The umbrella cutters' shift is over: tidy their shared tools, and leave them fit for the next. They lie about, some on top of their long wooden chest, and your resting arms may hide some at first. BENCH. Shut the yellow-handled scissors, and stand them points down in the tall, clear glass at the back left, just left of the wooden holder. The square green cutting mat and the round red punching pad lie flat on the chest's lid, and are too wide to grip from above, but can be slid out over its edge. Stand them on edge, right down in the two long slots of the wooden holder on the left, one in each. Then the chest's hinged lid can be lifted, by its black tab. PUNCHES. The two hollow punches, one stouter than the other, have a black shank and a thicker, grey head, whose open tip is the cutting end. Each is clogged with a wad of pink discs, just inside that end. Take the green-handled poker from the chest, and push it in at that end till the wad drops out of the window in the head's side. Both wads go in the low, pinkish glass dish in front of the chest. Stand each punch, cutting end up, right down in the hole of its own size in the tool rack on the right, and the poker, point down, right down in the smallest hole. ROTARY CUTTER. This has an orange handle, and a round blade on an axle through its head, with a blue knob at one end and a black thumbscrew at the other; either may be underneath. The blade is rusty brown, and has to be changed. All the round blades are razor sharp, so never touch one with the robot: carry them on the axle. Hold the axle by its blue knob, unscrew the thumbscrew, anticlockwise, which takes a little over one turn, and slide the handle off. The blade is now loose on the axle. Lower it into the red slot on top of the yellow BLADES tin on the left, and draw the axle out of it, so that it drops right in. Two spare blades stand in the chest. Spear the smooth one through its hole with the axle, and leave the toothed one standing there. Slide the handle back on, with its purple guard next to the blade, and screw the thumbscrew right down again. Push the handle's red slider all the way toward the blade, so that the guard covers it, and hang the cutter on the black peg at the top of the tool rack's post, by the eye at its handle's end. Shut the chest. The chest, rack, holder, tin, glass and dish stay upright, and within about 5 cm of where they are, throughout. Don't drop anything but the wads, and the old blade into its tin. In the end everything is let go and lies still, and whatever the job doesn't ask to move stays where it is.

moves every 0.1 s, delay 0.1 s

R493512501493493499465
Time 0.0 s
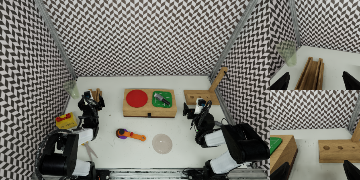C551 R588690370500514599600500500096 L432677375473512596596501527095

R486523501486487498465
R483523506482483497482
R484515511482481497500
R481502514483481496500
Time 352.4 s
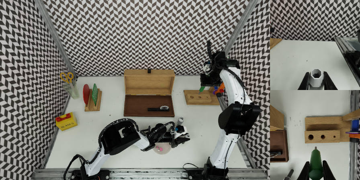C551 R606671390502594534600500496022 L573697318599512505506500400026

R540520503495512501490 L506500505500498498490
R537518502495511501490 L505502504
R530518504496509501490 L505502504
R525518506497507501490 L505502504
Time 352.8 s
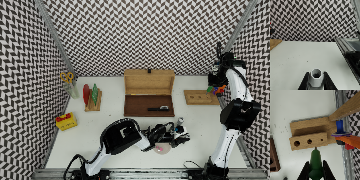C551 R622675393506594533599499483022 L573697319599510506506500400026

R517519507497505502490 L505502504
R512519509498504501490 L505502504
R506518506498503501490 L504502504
R503518502497502502490 L502502502
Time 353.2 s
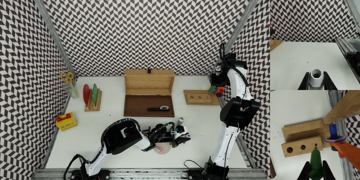C551 R626679396507595532598499480022 L574697319599509506506500400026

R501515499497502502490 L501502501
R501517496496502502490 L501502500
R500517495495502502490 L500502500
R500516495495502502490 L500502500
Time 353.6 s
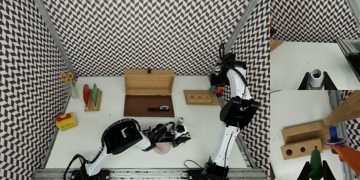C551 R626680397507594532598499480022 L574697320599509507507500400026

R500513495496502502490 L500502499
R500513495496502502490 L500502499
R500513495496502502490 L500502499
R500513495496502502490 L500502499
R500511496496502502490 L500502499
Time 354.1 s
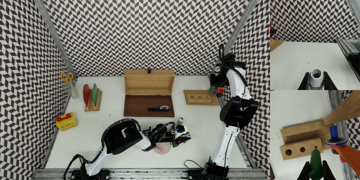C551 R626681397507595531598499480022 L574697320599509508508500400026

R501508497497501501490 L500502500
R501506497 L500502499
R500501497 L500502499
R500499497 L499502499
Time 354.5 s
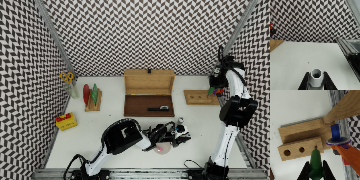C551 R626684396507596529598500478022 L574697320599509507508500400026

R500498498 L499502499
R500498499 L500502499
R500498499 L499502499
R500498500 L499502499
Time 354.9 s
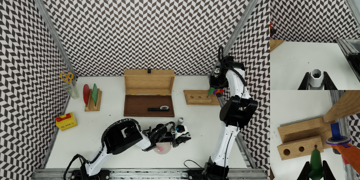C551 R626684396506596528598500478022 L574697320599509507508500400026

R500498500 L499502499
R500498500 L499502499
R500498500 L499502500
R500498500 L499502500
R500498501 L499502500500500501540
R501498501 L499502500500500501540
R501499502 L500502500500500500533
R501500502
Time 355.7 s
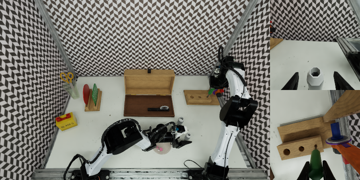C551 R626685396506596528598500478022 L574698320599511507507499400064

R501501502 L499497500
R501502502 L498496500500500499500
R501502501 L493492500
R501502501 L488487500
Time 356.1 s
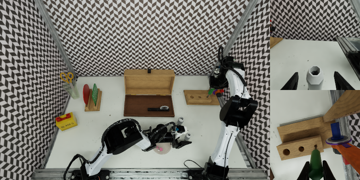C551 R626685396506596527598500478022 L574699320599512507507499400064

R501499502 L483478500
R501498502 L481465502501499497500
R501498502 L477459503502498497500
R501498502 L473460507501497499500
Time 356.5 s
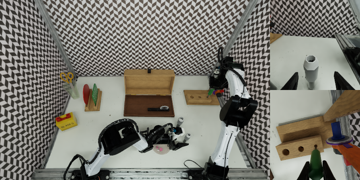C551 R626686395506596527598500478022 L569699317599515507508498400064

R501498502 L465466511500494501500
R501498502 L459471513499493503500
R501498502 L460475512499492503500
R501498501 L460475512499492503500
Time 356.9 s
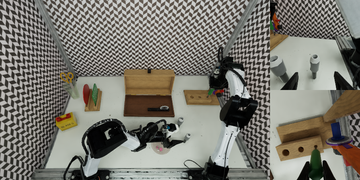C551 R626686396506596528598500478022 L557690319598518512513497401064

R500498500 L460476511499492504500
R500498499 L457477512499491504500
R499498499 L456477512499491504500
L455479512499491505500
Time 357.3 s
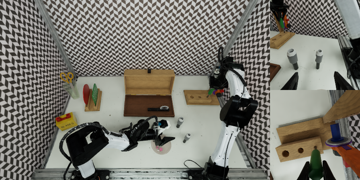C551 R626686396507596529598500478022 L545683321596521519520495402064

L455481510499491506500
L455482509499491506500
L455483508499491506500
L455485508498492506500
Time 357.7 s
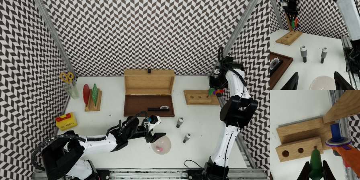C551 R626686396507596528598500478022 L532675323594524526528496404064

L455485507498492506500
L455485506498493505500
L456485504498493505500
R500498501 L457483503498494504500
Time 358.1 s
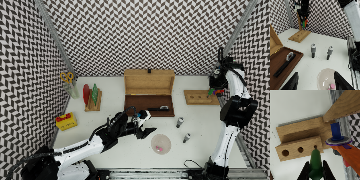C551 R626686396506596528598500478022 L520668326590526535537496407064

R500498501 L459481502499495504500
R500498501 L460475502500495503500
R500498501 L473477500
L474472500502498500500
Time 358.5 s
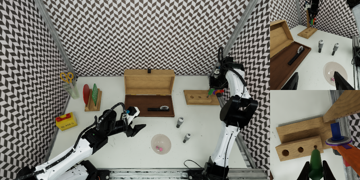C551 R626686396506596528598500478022 L507664329586530542545496411064

L472472501502497500500
L467467504503495499500
L470463503505496498500
L475467501505497499500
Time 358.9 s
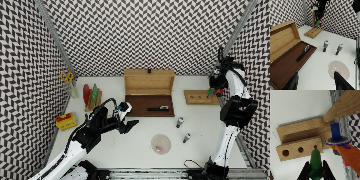C551 R626686396506596528598500478022 L498658331582530548551496414064

L480474500504498499500
L484477499504499499500
L486478498504499499500
L489478498505499499500
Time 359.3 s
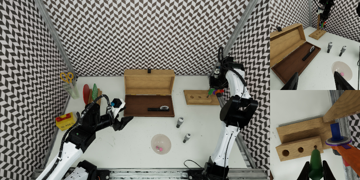C551 R626686396506596528598500478022 L491653333580530552555497417064

L490477498505499498500
L491477498506499498500
L491477499506499498500
L491476499506499498500
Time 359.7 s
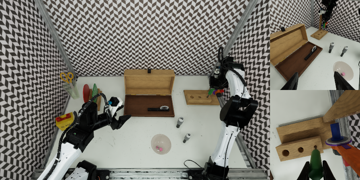C551 R626686396506596528598500478022 L489652334579530554557497418064

L492477498506499498500
L494479497506500498500
L496481496506501498500
L496482496505501499500
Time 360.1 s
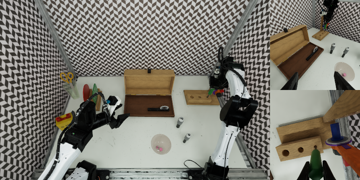C551 R626686396506596528598500478022 L488650334578529555558498419064

L497482496505501499500
L497482496505500499500
L498485497505500498500
L498491498503500499500
